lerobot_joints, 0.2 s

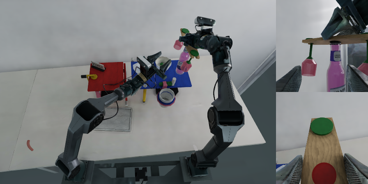R joints -2 101 -116 12 57 2, 495 -270 408, 81 14 -56, 4 -98 -20, 58. L joints -36 127 -92 16 -48 -16, 439 -148 344, 55 -76 34, -81 -58 1, 64. Camera -123 11 916, 54 -3 -84, -4 -100 1
{"right_j1.pos": -1.8, "right_j2.pos": 101.2, "right_j3.pos": -116.2, "right_j4.pos": 12.2, "right_j5.pos": 56.9, "right_j6.pos": 2.2, "right_grip.pos": 58, "left_j1.pos": -35.9, "left_j2.pos": 127.2, "left_j3.pos": -91.6, "left_j4.pos": 15.8, "left_j5.pos": -48.4, "left_j6.pos": -15.7, "left_grip.pos": 64}

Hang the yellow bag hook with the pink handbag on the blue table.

{"right_j1.pos": 2.2, "right_j2.pos": 101.3, "right_j3.pos": -116.6, "right_j4.pos": 1.6, "right_j5.pos": 56.6, "right_j6.pos": 4.2, "right_grip.pos": 46, "left_j1.pos": -35.9, "left_j2.pos": 127.2, "left_j3.pos": -91.6, "left_j4.pos": 15.8, "left_j5.pos": -48.4, "left_j6.pos": -15.7, "left_grip.pos": 65}
